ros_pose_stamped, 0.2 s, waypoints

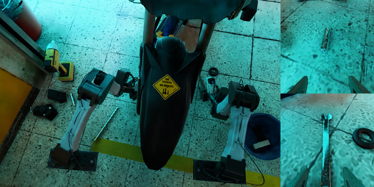R 459 -329 20, 78 29 -55, 34 -94 0, 59. L 401 33 58, 14 -76 -64, -97 -23 6, 70. Camera 57 -8 1165, 28 5 -96, 7 -100 -3
right_pose: {position: {x: 0.4594, y: -0.3286, z: 0.0203}, orientation: {x: -0.868, y: -0.152, z: -0.466, w: 0.084}}
right_gripper: {position: 0.0589}
left_pose: {position: {x: 0.4013, y: 0.0335, z: 0.0585}, orientation: {x: 0.717, y: -0.554, z: 0.314, w: 0.285}}
left_gripper: {position: 0.0698}

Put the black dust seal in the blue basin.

right_pose: {position: {x: 0.4618, y: -0.3352, z: 0.0603}, orientation: {x: -0.874, y: -0.146, z: -0.457, w: 0.082}}
right_gripper: {position: 0.0600}
left_pose: {position: {x: 0.4075, y: 0.0694, z: 0.0868}, orientation: {x: 0.730, y: -0.541, z: 0.329, w: 0.256}}
left_gripper: {position: 0.0699}
